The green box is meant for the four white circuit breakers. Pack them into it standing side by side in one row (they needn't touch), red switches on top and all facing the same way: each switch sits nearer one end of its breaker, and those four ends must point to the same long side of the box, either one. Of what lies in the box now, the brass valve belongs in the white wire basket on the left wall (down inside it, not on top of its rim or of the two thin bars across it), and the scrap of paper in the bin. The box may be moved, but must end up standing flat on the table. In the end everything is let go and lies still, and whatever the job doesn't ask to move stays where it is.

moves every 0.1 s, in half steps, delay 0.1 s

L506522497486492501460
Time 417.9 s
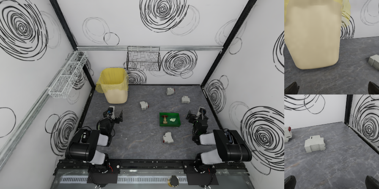C550 R606696376527524593596505471094 L450689374513512598599503487093

L514546492470486501460
L536542488462484502471
L550526489464482503491
L558510494469482503495
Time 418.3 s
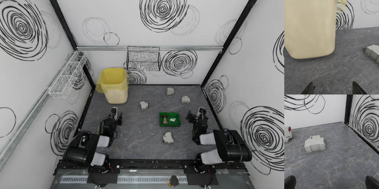C550 R606696376527524593596505471094 L456694372512525596599502487048

L558510495469482503500
L554514493466482504500
L555512492468482505500
L556508490469484503500
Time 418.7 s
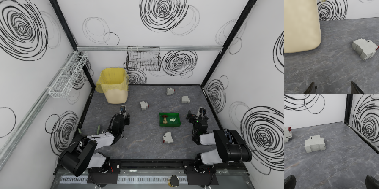C550 R606696376527524593596505471094 L470694371512539591599501487045

L557512488468484505500
L558518486465484506500
L561518486464484507500
L562516484466484508500
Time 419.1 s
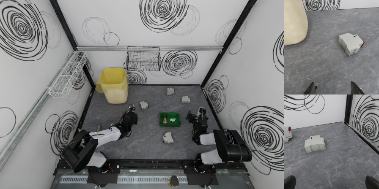C550 R606696376527524593596505471094 L484695370511552585599499488045

L560514483466484508500
L561516481466486508500
L559514480465486510500
L559514480465486510500
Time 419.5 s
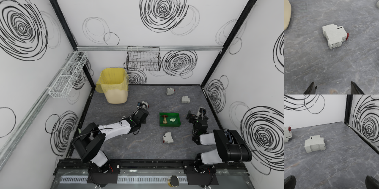C550 R606696376527524593596505471094 L499695369509565575599498489045

L558514478465488513500
L558514475464488512500
L559516473463490514500
L560516470461492513500
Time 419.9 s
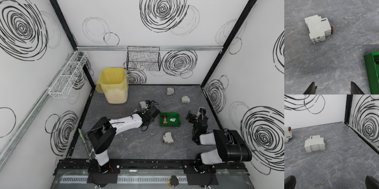C550 R606696376527524593596505471094 L513696369506576565600498493045

L560518467461492513500
L557518463458492513500
L557518463457494515500
L553516466462494515500
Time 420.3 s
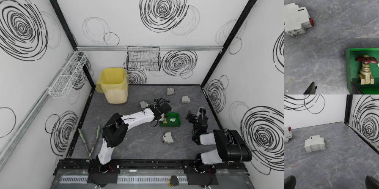C550 R606696376527524593596505471094 L528696368504585552600498495045

L544516467464496515500
L519516465472496514500
L509512471479496513500
L505508475482496513500
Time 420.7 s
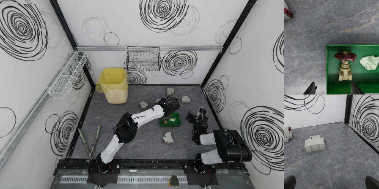C550 R606696376527524593596505471094 L539697367503591541600498497045

L511504484487498511500
L509506484488498509500
L499510481490500510500
L496510482490500510500
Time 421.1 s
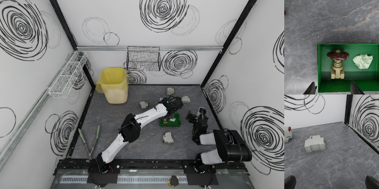C550 R606696376527524593596505471094 L543697368504592538600497498045

L500508484491500509500
L502506488493498508500
L503508486492498510500
L500510484492498510500
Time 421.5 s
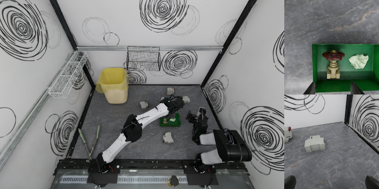C550 R606696376527524593596505471094 L546696368504593537600496498045

L494510483492500510500
L483512481491500511500
L482510483493500512500
L484508484494500510500
